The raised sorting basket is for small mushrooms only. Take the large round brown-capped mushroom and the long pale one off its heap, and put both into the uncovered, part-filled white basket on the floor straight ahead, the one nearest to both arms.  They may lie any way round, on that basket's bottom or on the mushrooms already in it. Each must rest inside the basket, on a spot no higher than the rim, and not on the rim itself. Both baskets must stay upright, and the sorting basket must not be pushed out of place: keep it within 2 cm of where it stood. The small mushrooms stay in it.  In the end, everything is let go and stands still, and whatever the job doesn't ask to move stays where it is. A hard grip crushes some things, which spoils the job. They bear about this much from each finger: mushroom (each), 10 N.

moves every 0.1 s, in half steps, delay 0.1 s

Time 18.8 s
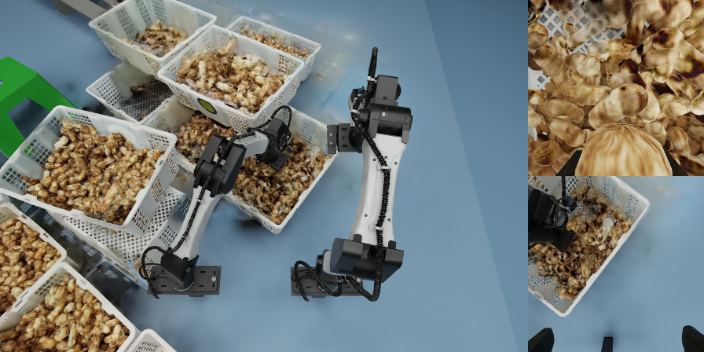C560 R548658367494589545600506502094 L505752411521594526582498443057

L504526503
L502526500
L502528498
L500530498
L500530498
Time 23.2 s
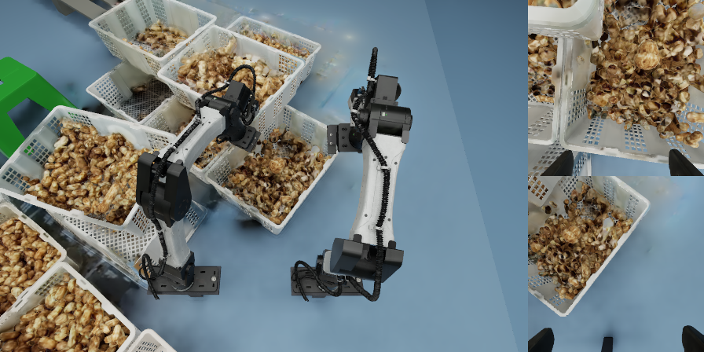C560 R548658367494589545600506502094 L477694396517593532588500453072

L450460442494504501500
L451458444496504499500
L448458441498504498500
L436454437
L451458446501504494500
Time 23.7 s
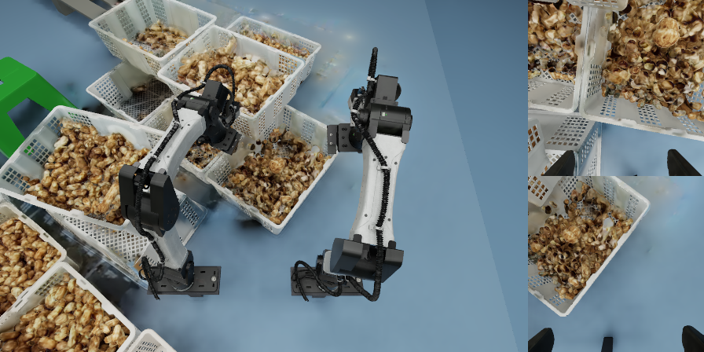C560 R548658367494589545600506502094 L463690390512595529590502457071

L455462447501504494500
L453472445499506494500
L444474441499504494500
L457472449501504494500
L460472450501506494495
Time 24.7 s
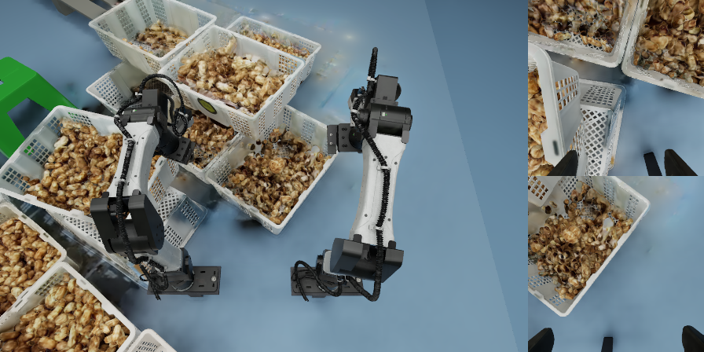C560 R548658367494589545600506502094 L433687379509595529594502465067

L451482446501508492500
L468480453501508494500
L472482454503510494500
L470482452503510492500
L453482448503506492500
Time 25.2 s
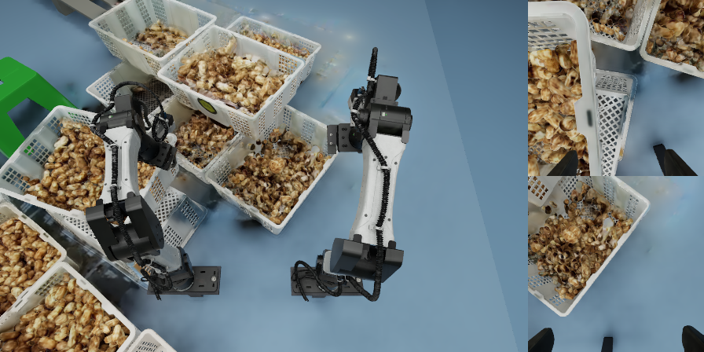C560 R548658367494589545600506502094 L419687374508595529594502467067

L472480456503506492500
L477480459503510492495
L473480460503510492495
L457478457503508492500
L473478469505508495500
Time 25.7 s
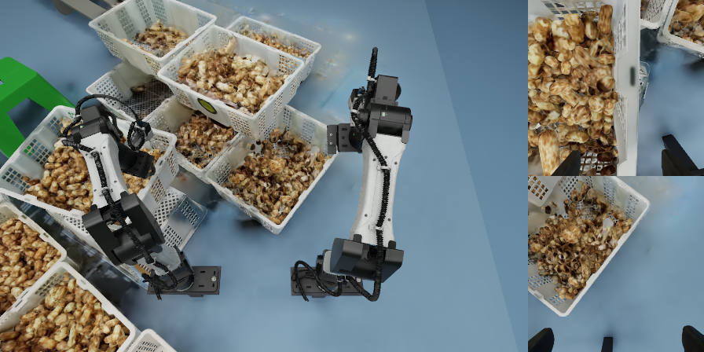C560 R548658367494589545600506502094 L405687366508596528596501471062

L474478477505510493500
L470480476505510493500
L453480471505506493500
L472482476505506493500
L475482479505508493495
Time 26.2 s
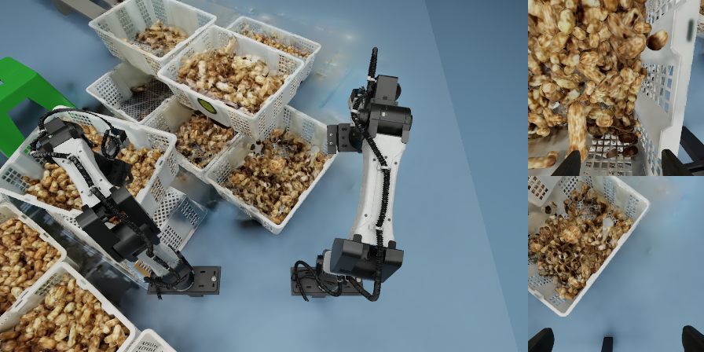C560 R548658367494589545600506502094 L390687360506596528597502474062

L469482480505508493495
L453484477505506493500
L471484482505506493500
L484496487505508493500
L493504493505508493500
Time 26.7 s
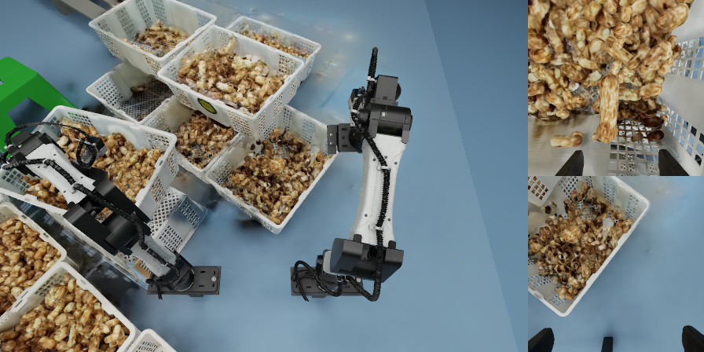C560 R548658367494589545600506502094 L377688354505596527597502477058

L491508494507506493500
L487510495507504493500
L489506502509504496500
L500500510509506496500
L507500516511506498500
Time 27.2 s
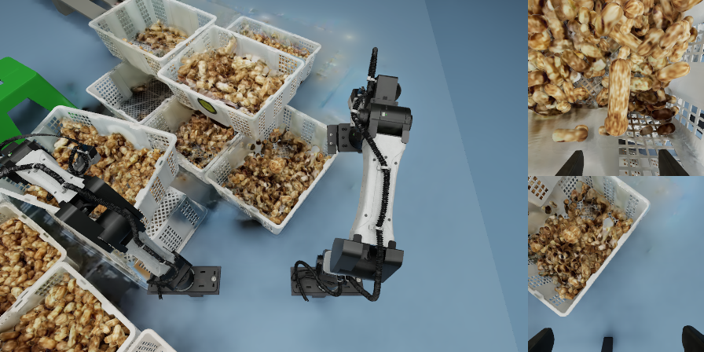C560 R548658367494589545600506502094 L372692351507596526597499477058

L511502518511506498500
L511506516511504498500
L514510515509504496500
L514510515509504496500
L512510514511502496500
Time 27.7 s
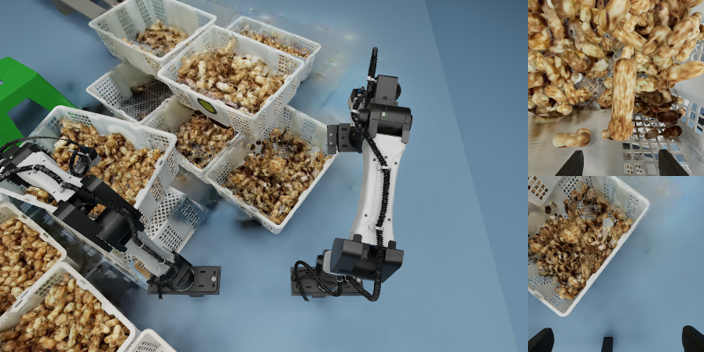C560 R548658367494589545600506502094 L371694351507596526597499476058

L512506514509502496500
L514500515509504496500
L513494517509504498500
L516494515509504498500
L516494513509504496500
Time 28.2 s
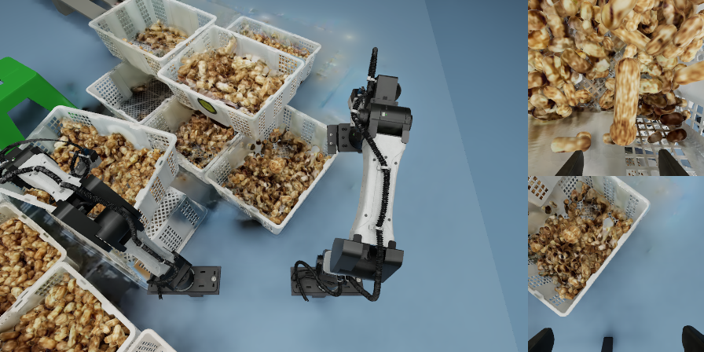C560 R548658367494589545600506502094 L370697351507596526597500477058

L518494513509504496500
L516492511507504497500
L513492508507502497500
L509492506
L508492503
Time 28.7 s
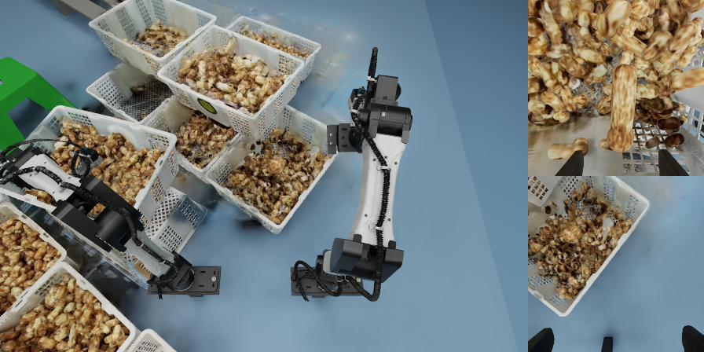C560 R548658367494589545600506502094 L372697352509595529597498476058

L504492501
L502490500
L500490500
L500492500
hold
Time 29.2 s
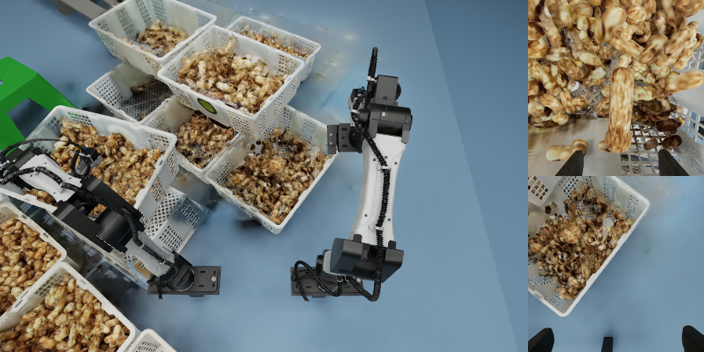C560 R548658367494589545600506502094 L372696352509595530597498476058

hold
hold
L501516504500502502500
L503532507500504502500
L504550511500506502495
L499560514500506502495
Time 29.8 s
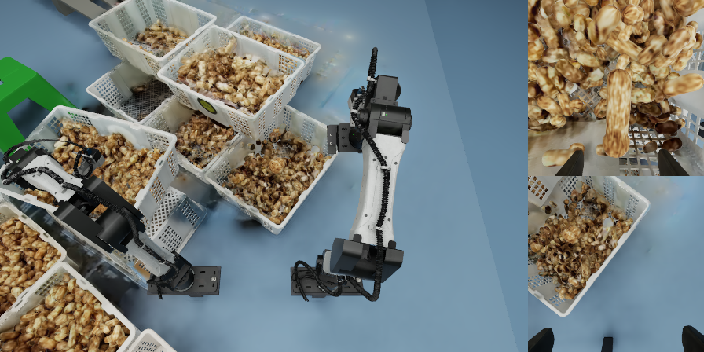C560 R548658367494589545600506502094 L373699353510595530597498475056

L493562517499504504495
L490566519501504504500
L491566517500504502495
L489564514
L490550510498502500495
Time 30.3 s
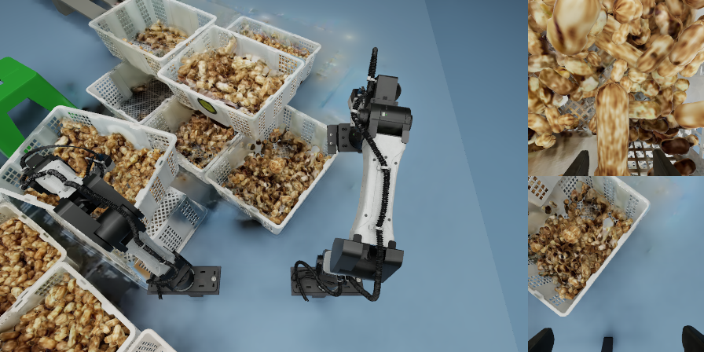C560 R548658367494589545600506502094 L375708355510595530596499471048

L491538506498502500495
L493528503496500497495
L496526501496500497495
L496526499496500497495
L498526500495500495495
